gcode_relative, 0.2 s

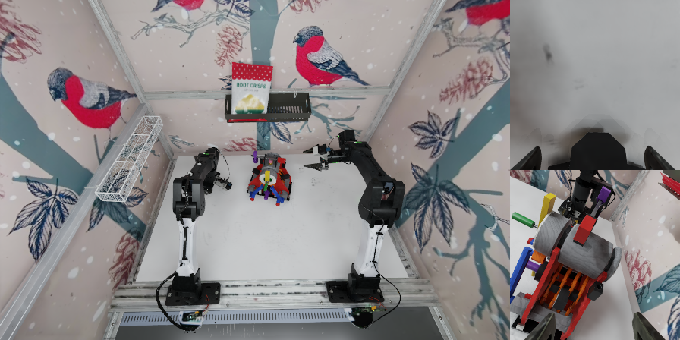R 479 -168 245, 18 94 -30, 90 -3 44, 59. L 493 310 31, 10 24 -97, -96 27 -3, 78. Camera -124 54 897, 64 1 -77, -1 -100 -2

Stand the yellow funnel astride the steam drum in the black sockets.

T1 G91 G1 X0.0 Y0.0 Z0.0 A0.0 B0.0 C0.0 S59.9
T2 G91 G1 X0.3 Y0.1 Z-1.0 A0.0 B0.2 C0.0 S78.7
